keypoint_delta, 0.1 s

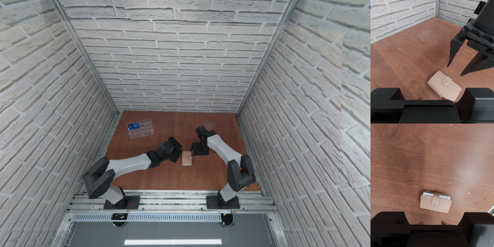R 65 819 402, -18 98 9, 13 12 -98, 38. L -36 835 394, 59 59 56, 69 0 -72, 44. Camera 935, 2 78 62, 100 -2 0

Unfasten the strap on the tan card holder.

R494522498498505477489494485 L499501499503502496497502502
